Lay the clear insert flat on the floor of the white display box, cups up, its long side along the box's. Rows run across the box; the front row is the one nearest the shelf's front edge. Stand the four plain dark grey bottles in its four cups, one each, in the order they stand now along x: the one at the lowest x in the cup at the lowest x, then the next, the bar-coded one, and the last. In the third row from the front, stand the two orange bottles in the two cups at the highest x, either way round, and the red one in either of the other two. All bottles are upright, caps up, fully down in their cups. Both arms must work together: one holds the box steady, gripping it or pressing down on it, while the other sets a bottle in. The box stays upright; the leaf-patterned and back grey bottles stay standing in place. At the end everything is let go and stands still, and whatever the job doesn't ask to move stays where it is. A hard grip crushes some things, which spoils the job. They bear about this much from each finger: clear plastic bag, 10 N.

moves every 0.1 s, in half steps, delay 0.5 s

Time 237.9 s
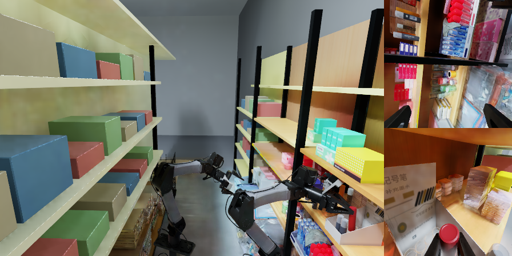C512 R654620427564510424424492435021 L568642514586545476451586487092

R496526493494502519490
R495528491494502519490
R497522492496502514490
R501518496499500511490
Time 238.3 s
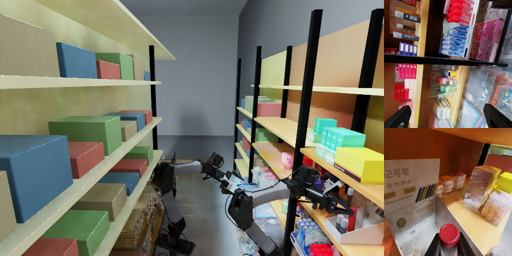C512 R654620426565514426427485433021 L568642514586545476451586487092

R503514497501500508490
R504510499501500504490
R504510499503500503490
R504510501
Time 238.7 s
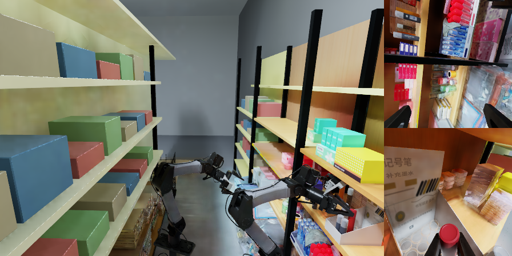C512 R654622426565517426429480433021 L568642514586545476451586487092

R507508502505500503490
R507508502
R505508503505500503490
R504508501
